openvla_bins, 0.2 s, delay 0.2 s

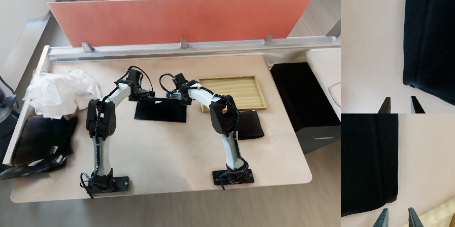R 95 -92 1088, 9 9 99, 8 -99 8, 23. L -203 -115 1097, 0 6 100, -7 100 -6, 23. Camera 956, 0 -47 -88

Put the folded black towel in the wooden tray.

128 128 127 127 131 145 65 123 128 112 130 127 111 86
